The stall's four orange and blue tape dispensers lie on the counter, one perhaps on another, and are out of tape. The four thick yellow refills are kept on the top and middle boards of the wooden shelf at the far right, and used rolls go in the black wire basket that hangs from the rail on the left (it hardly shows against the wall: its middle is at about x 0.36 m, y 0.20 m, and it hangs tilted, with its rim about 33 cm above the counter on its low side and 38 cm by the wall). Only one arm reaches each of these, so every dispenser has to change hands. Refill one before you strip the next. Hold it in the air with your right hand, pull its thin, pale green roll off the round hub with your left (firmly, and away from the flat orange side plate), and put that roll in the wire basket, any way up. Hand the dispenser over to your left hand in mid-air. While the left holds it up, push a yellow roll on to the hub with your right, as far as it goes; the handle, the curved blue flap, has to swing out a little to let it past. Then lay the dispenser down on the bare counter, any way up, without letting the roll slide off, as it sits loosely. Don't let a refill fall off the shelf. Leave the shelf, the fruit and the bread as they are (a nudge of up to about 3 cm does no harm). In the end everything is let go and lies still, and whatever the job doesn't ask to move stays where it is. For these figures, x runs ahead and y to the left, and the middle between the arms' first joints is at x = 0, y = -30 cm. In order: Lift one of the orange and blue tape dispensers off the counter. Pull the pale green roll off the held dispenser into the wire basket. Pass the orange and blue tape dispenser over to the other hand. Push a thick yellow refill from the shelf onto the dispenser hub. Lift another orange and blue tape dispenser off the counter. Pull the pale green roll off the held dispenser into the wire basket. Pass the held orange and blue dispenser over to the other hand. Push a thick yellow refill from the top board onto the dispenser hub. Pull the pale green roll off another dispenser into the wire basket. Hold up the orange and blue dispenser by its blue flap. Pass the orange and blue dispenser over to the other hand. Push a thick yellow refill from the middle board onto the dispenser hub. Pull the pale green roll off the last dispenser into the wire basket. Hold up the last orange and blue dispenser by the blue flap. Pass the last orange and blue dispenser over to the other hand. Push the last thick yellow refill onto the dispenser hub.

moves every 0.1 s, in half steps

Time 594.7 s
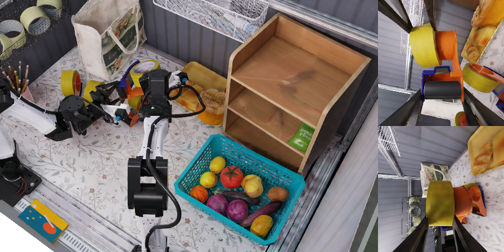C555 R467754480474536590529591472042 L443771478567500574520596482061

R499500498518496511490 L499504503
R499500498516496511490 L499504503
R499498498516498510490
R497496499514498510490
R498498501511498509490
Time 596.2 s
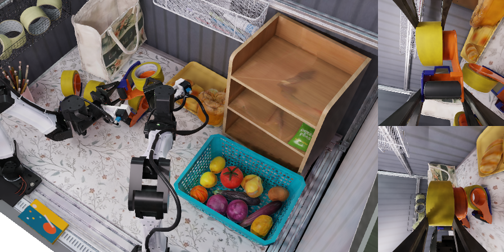C555 R469757478470520593525596487042 L443772478567501574519597482061

R503544501495500504490
R503542503493500504490
R499544503488500502490
R497550503485502501490 L496498501
R497550503485502501490 L496498501
R497550503485502501490 L496498501
R495548504485500501490 L496498501
R495548504485500501490
R495548504485500501490
R495548504485500501490
R495548504485500501490
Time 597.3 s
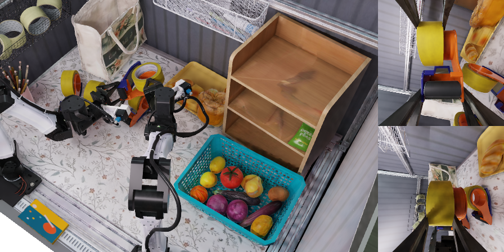C555 R469758478470519593524596489042 L443772478567501574518597481061

R497546503485502501490
R501542502487502500490
R502534499489502499490 L500492500
R504528499489502499490 L499488498
R501526497492502501490 L499488498503500495490
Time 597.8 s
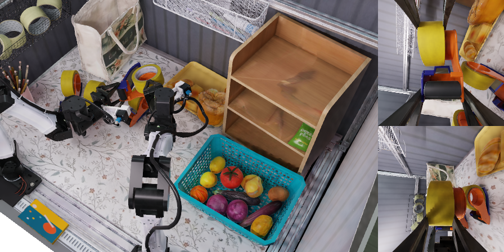C555 R468761479470521593524596487042 L443774478567504575516597481061

R501524497492500501490 L499486498502502493490
R501522497492500501490 L502486499502502493490
R499522498492500501490 L502484499502502493490
R499520498494500500490 L502484499502502493490
R501518497494500500490 L502482499502502493490
R499518498494500500490 L502482499502502493490
R499516498494500500490 L502482499502502493490
R499516498 L502484499502502493490
R501516497 L502484499502502493490
R499516498 L502482499502502493490
R501514497 L502482499502502493490
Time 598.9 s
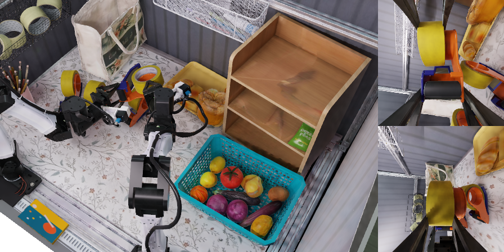C555 R468762479470522593524596485042 L442774478567504575515597481061

R499514498 L504482499502502493490
R499512498 L502482499502500493490
R499510498 L502480499502500493490
R499510498 L502480499503500491490
R500508500 L502478499503500491490
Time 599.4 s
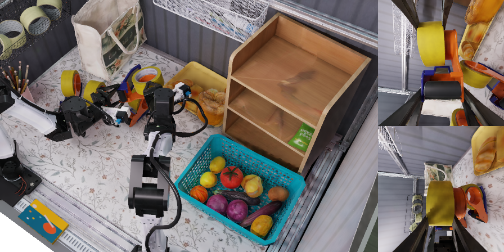C555 R468763478470523593524596484042 L442775478567506574514597480061

R500506500 L502478499503500491490
R500506500 L502478499503500491490
R500506500 L502478499503500491490
R500504500 L502476499503500491490
L502476499503500491490
L502476499503500491490
L502474499503500489490
L502474499504500488490
L500474500504500488490
R500490500 L502474499504500488490
R499480503 L502474499504500488490
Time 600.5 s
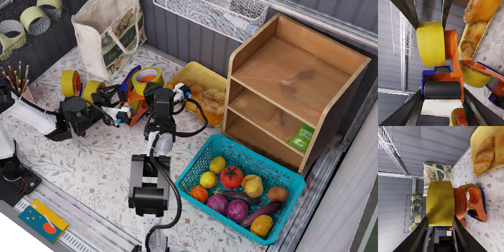C555 R468763479470524592524596483042 L442776478567507574513597480061

R499468503501502502490 L502474499504500488490
R499456504 L500474500504500488490
R499458504 L502474499504500488490
R499462503 L500474500504500488490
R499462503507502502490 L501474502504500488490
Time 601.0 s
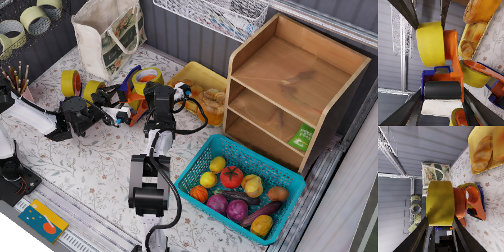C555 R468763479470527592524595480042 L442776478567506574513597480061

R499462503507502502490 L500474500504500488490
R499462503507502502490 L501474502503500489490
R499462503509502501490 L500474500503500489490
R499462503509502501490 L500474500503500489490
R501464502509502501490 L500474500503500489490
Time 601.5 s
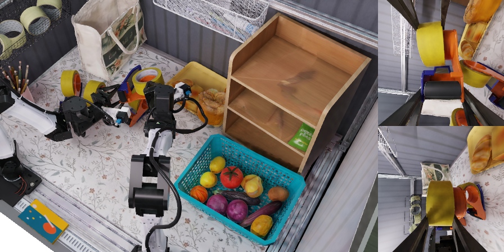C555 R468763479470528591523595479042 L442776478567506574513597480061

R503464503511502501490 L500474500503500489490
R503466501510502499490 L500476500503500489490
R503470501510500499490 L500478500503500489490
R501472502508500499490 L499480498503500491490
R501476502508500499490 L499484498501500491490
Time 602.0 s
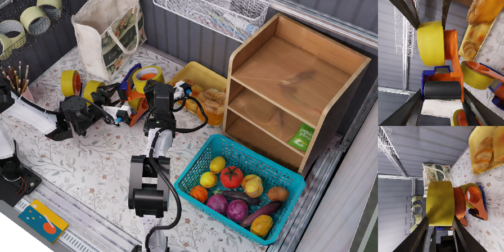C555 R469761479471527592523595480042 L443774478567504574515597481061

R499482503506500500490 L497488499502500493490
R501486502 L499492498
R501488502 L499494498
R501490502 L499494498
R501492502 L499496498
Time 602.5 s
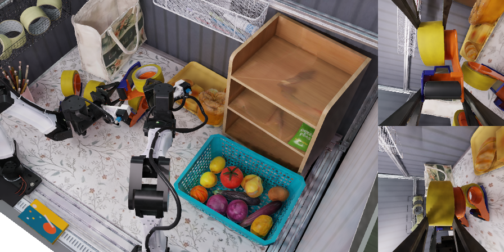C555 R468760479471525592523595481042 L443773479566503575517597481061

R501494502 L499496498
R501494502
R501494502
R500496500
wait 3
R499496503
R497496505499498498490
R503506503
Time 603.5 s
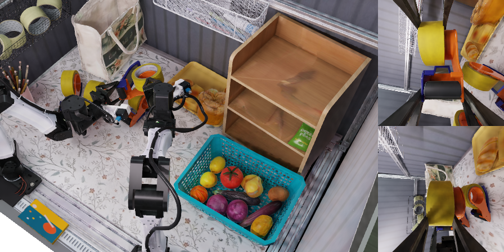C555 R468759479471524592523596482042 L442772479566502575518597482061

R511518503499500498490
R509522501 L503504497
R511528501502500499490 L503504497
R512534498 L503504497
R515538499504500501490 L501504497
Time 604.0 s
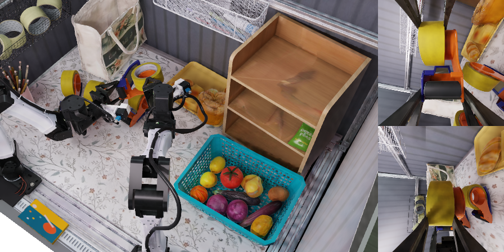C555 R468758479470522593523596485042 L442772479566501575519597482061

R515540499504500501490 L501504497
R516546499 L501504497
R516550499 L501504497
R511550501494500500490 L501504497
R506550500487500500490
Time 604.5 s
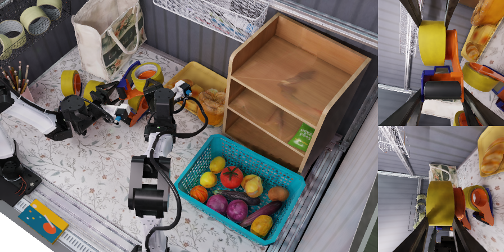C555 R468759479470517594523597490042 L443772479566501575519597482061

R506550500487500500490
R506550500487500500490
R506550500487500500490
R506550500487500500490
R506550500487500500490
R506548500487500500490
R506546500489500499490
R506540500489502499490 L503496501
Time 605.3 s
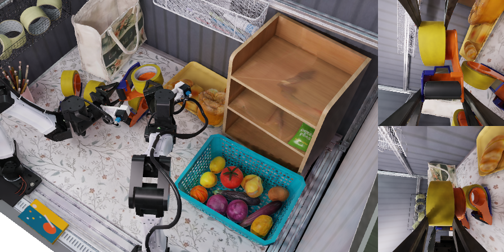C555 R468761479469518593523597489042 L442774478566503575516597481061

R508534499492502501490 L503490501
R508528499492502501490 L503486501
R506522500492502501490 L501484502502500493490
R506518500494502500490 L501480504503500491490
R506514498494502500490 L501478502503500491490
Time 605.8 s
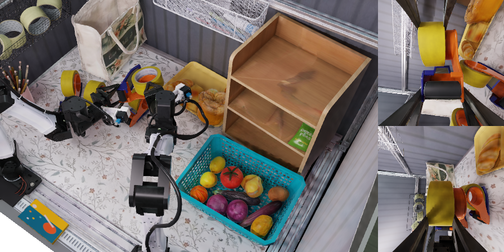C555 R468763479468519593523597487042 L442775478567506574514597480061

R506512498494502500490 L503476501503500491490
R504510499 L503474501503500489490
R504508499 L501472502504498488490
R504506499 L501470502504498488490
R502504499 L501470502504498486490
R503504501 L501470502504498486490
L499470503504498486490
L499470503504498486490
R501488502 L499470503504498486490
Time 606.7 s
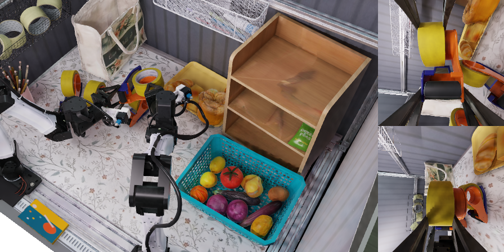C555 R469764478468521592522596486042 L442776478567507574512597480061

R499476504501502497490 L499470503504498486490
R498464507 L499468503504498486490
R498454507 L501468502504498486490
R497456505505504496490 L501470502504498486490
R497460503507504496490 L501472502504500486490
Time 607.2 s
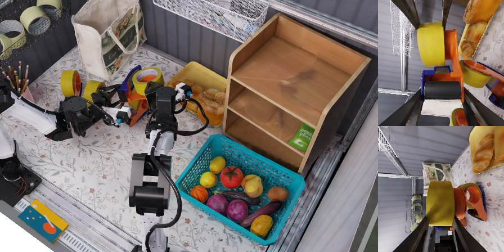C555 R469764479469525592522596481042 L442776478567507574513597480061

R496464501509502497490 L498474501504500488490
R496462501511502496490 L500474500504500488490
R496464501511502496490 L500474500504500488490
R496464501511502496490 L500474500504500488490
R496464501509502497490 L500474500504500488490
R498464501509502497490 L500474500504500488490
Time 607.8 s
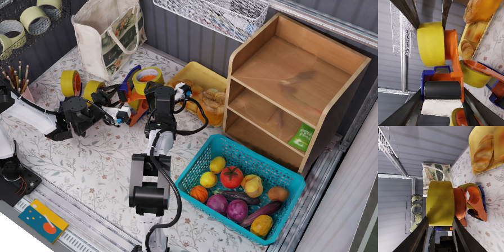C555 R469763479470526592523595481042 L442776478566507574513597480060

R498466501509500497490 L500474500504500488490
R498468501510500499490 L500476500504500488490
R498472501508498499490 L500478500503500489490
R498476501509498501490 L499482498503500491490
R499480503507498502490 L497484499502500493490
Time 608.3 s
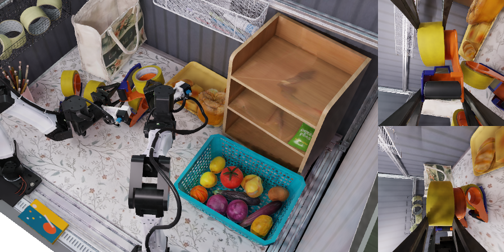C555 R469761479471525592524595482042 L443774478567505575515597481060

R499482503507498502490 L497486499502500493490
R499484503507498502490 L497486499502500493490
R499484503507498502490 L497486499502500493490
R498486501 L499488498502500493490
R498488501 L499490498503502495490
R498490501 L499492498
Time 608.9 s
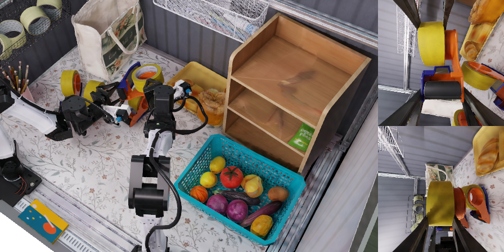C555 R468760479470523593524596484042 L442773479566503575517597481060

R500494500 L499494498
L501496497
L501496497
L501498497
hold
hold
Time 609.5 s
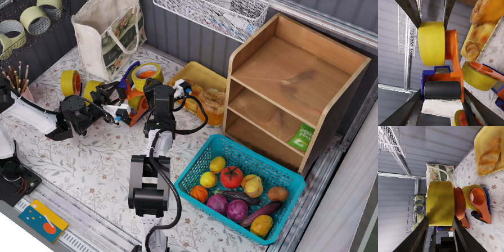C555 R468759479470522593524596485042 L442772479566502575518597482060

hold
hold
hold
R504504499
R508508499499502498490
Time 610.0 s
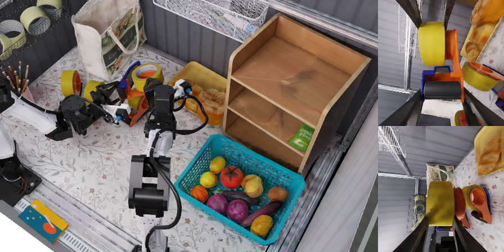C555 R469759479470522593523596485042 L443772479566502575518597482060

R508512497
R508516497
R509520497
R510522499
R512524498
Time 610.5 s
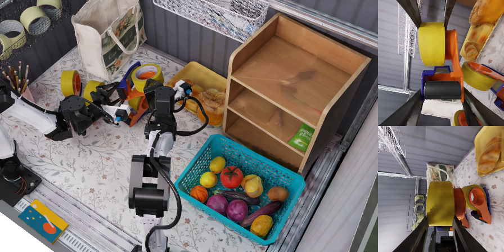C555 R469760479469521593523596486042 L442773479567502574517597481060

R512528498 L500496500
R515530499 L500496500
R515534499 L500496500
R515536499 L500496500
R515538499496504499490 L500496500
